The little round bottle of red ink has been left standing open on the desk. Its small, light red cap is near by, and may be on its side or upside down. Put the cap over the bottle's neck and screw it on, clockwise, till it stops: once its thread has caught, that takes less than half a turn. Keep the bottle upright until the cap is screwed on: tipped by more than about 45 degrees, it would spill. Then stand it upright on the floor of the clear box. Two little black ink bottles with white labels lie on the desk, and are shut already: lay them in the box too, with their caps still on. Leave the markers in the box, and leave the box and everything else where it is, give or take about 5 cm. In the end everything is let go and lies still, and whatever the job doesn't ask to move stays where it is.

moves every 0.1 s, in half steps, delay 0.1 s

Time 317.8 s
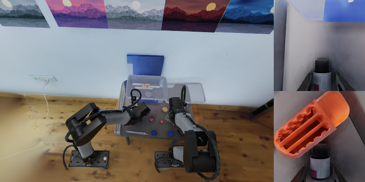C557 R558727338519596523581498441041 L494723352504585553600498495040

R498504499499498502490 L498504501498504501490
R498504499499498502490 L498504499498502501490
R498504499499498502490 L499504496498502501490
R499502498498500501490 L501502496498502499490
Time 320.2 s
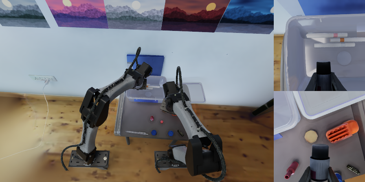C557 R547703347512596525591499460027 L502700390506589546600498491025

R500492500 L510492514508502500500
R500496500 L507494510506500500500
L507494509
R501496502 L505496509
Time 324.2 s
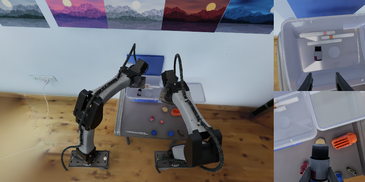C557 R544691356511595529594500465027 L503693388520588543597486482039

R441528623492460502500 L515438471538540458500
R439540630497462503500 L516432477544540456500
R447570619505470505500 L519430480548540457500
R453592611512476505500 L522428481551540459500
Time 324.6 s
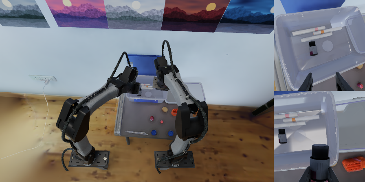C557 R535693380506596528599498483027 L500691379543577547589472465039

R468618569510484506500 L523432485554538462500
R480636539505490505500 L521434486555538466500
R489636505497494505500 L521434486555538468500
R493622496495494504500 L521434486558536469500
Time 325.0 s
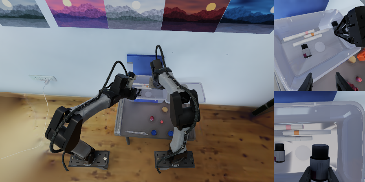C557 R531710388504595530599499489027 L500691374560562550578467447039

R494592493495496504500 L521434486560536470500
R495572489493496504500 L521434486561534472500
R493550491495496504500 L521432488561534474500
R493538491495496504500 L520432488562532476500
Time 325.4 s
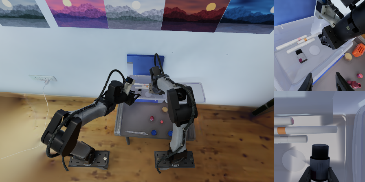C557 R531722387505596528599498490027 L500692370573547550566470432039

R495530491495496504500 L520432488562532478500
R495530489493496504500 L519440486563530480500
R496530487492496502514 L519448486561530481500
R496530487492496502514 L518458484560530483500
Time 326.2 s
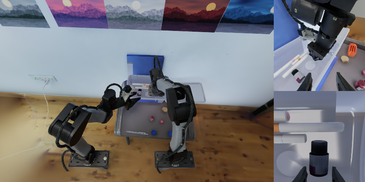C557 R531726386503597525600499491039 L502690366588518544545496411042

L515482485547522491500
L511500488534518495500
L508492491526512497500
L506480492522508496500
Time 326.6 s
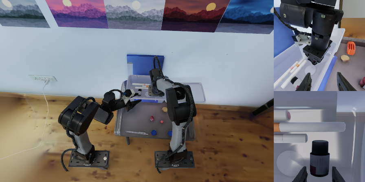C557 R531726386503597525600499492039 L504693365592510538537507407043

L504468493519506495500
L504472493515506496500
L502478493512506497500
L502482493510504497500
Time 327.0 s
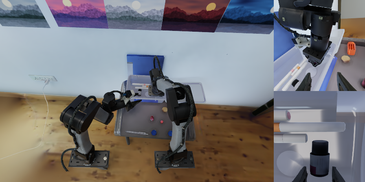C557 R531726386503597525600499492039 L504692364593508537536511407043

L503484495508504498500
L501486498506502498500
L501490498
L500490500
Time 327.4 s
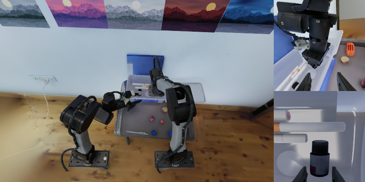C557 R531726386503597525600499492039 L505691364593506535534514407043

L500492500
L500492500
L500494500
hold
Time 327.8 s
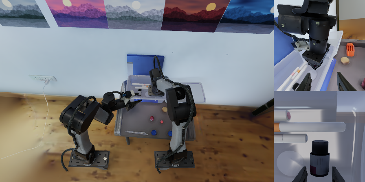C557 R531726386503597525600499492039 L505690364593506535534514407043

hold
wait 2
R503474480491500498500
R508450462482500497500
R507402460483502499500
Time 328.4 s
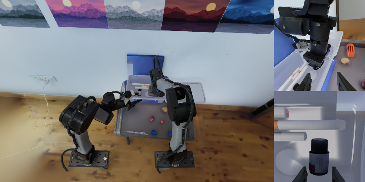C557 R531726384504597522600498492039 L505690364593505535534515407043

R506360469489504499500
R495344452494534510500
R486354429495564518500
R478402386484594525500
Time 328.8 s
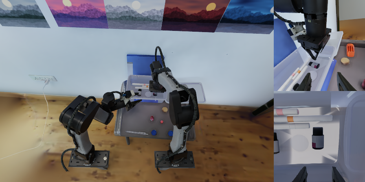C557 R531708381504598519599499486039 L505690364593505535534515407043

R469438363479610527500
R466478352476616526495
R468506345474618520495
R472532358477602513495
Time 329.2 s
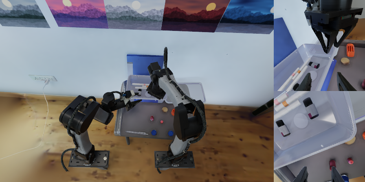C557 R526699363499599511581507442037 L505690364593505535534515407043

R473546377479588508500
R487550410484562502500
R494550441490540501500
R499528475498524501500
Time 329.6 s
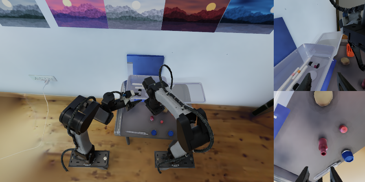C557 R522707343499600497555498417033 L505690364593505535534515407043

R498510492504514501500
R497494503506510500500
R498492501504506501500
R501492498
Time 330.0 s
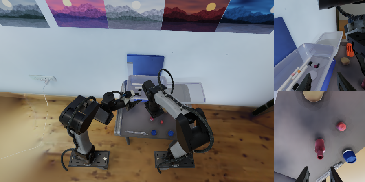C557 R522710341499600497550498413033 L505690364593505535534515407043

R501492498
R501494498
R501496496
R503500495
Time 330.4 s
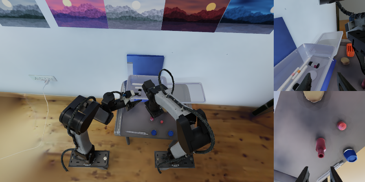C557 R522709342498600499548500412033 L505690364593505535534515407043

R503502495
R503502497
R503502497
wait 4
R500518506504500501500
R496536516509498502500
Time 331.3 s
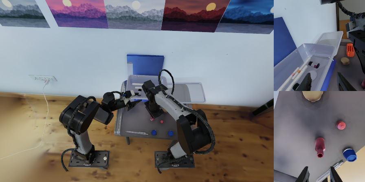C557 R522709341498600498548499412033 L505690364593505535534515407043

R496546514507498502495
R495544518507498502495
R498538513504498501500
R500538506499500498500
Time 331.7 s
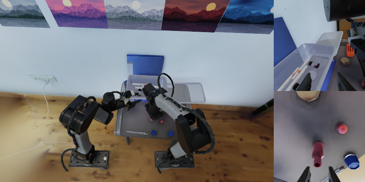C557 R522715340498600499548500412029 L505690364593505535534515407043

R501528504
R498518509
R498512509
R498510509
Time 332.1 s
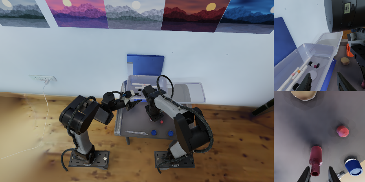C557 R523718340499600498548499412029 L505690364593505535534515407043

R498510509500498500494
R498510507500498500494
R500508506500498500489
R499504504500500500489
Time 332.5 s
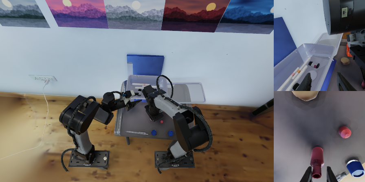C557 R523719340499600498548499412022 L505690364593505535534515407044

R501502502500500500489
R501502502500500500492
R502500499500500500493
R500500500500500500495
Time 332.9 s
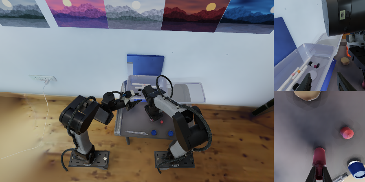C557 R522719341499600499548500412012 L505690364593505535534515407044

R500500500500498500495
R505480488493498498504
R510462476488498495500
R501430487486496508500
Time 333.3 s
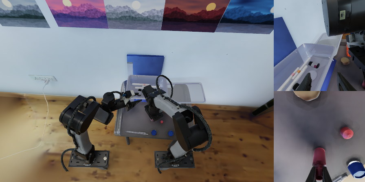C557 R523719340499600498548498412012 L505690364593505535534515407044

R488402508486494525500
R479388535491496540500
R476388546493496548500
R477400552495496549500
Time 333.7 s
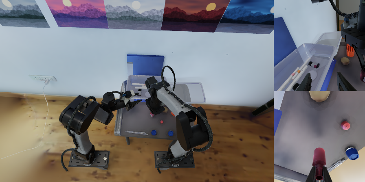C557 R522705346489599496549502413012 L505690364593505535534515407044

R479410558497496549500
R487426556501498541500 L506498484500496500500
R494438552507500531500 L511496466502490499500
R493458525504500522500 L527496457502496499500
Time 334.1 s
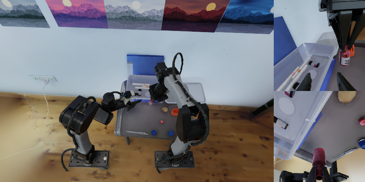C557 R521693358471596499546513412012 L504691362593506537536514408044

R490474507500498515500 L543492463503502497500
R487482498499498511500 L532488487
R489484499498498509500 L515490500
R490484501500498508500 L504492507
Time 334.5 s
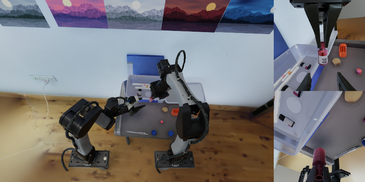C557 R521691360467594499545515412012 L510691356593507535534515407044

R490484503500500508500 L504492507
R492486502502500508500 L504492505
R496492501 L504494505
R498494501 L505498503
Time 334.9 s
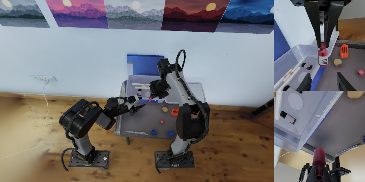C557 R520689360464593499545517413012 L510690356593506536535515408044

L505500503
L502502501
hold
hold
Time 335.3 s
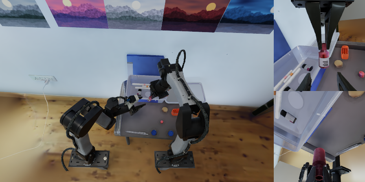C557 R519689360463593499545517412012 L510690357593505536535515408044

hold
L524506512501500496494
L548508524502498491494
L558508523502500491500
L551498519502500493500
L526488511503498495500
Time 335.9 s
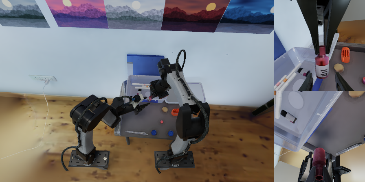C557 R519689360463593499545517412012 L518693359594503535534514407038

L509488508
L499498502
hold
L498502501500500500492
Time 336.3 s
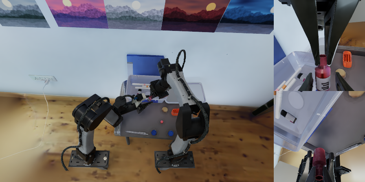C557 R519689360463593499545517412012 L520691360594501535535515407038

L498500501500500500492
L498500501500500500484
L498502501500500500484
L498502501500500500484
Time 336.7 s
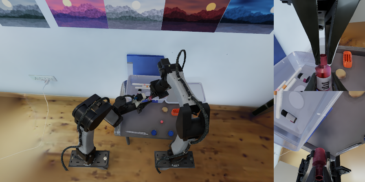C557 R519689360463593499545517412012 L520691360594501535535515407024

L498502501500500500486
L498502501500500500487
L498502501500500500492
L500502500500500500492
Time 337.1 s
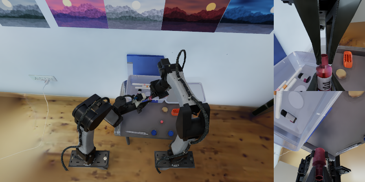C557 R519689360463593499545517412012 L520691360593501536535515408021

L499502498498500501492
hold
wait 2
R500500500500500500520
R500500500500500500520
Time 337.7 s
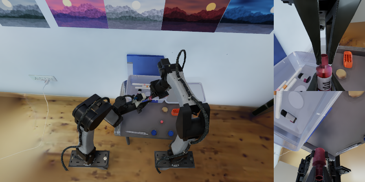C557 R519689360463593499545517412015 L520691360593501536535515408021

R508480500500498500514
R516460499502496499500
R554480478504480484500
R586514453506462469500
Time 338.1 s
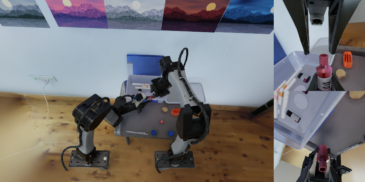C557 R520686361463593502545520413031 L520691360593501536535514407021

R588562437509452458500 L475500501
R574590439514446452500 L451500502
R549608445514446454500 L456496500
R536612459517446458500 L477480498507502496490
